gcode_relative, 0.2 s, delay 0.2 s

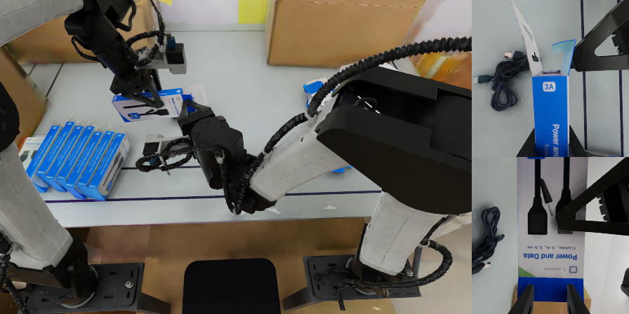R 313 66 148, 92 37 -10, 5 13 99, 31. L 341 135 155, -4 -42 -91, -100 0 4, 22. Camera -75 -8 554, 55 -4 -83, -4 -100 2

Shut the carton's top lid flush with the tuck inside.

T1 G91 G1 X0.9 Y0.0 Z-0.1 A0.0 B0.0 C0.0 S29.6
T2 G91 G1 X0.0 Y0.0 Z0.0 A0.0 B0.0 C0.0 S19.3
